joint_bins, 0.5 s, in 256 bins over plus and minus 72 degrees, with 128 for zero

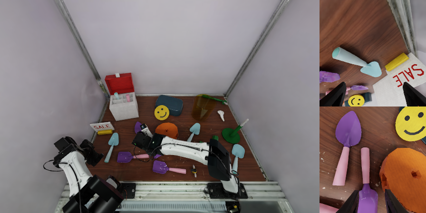R joints 69 122 102 -48 34 33, 261 119 108, 62 7 -79, 40 -88 24, 37. L joints 53 64 45 -53 21 -92, 187 447 110, 46 0 -89, 56 77 30, 92. Camera -49 63 800, 64 1 -77, 0 -100 -1

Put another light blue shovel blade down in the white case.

128 128 128 128 128 128 103 129 133 129 125 124 112 255
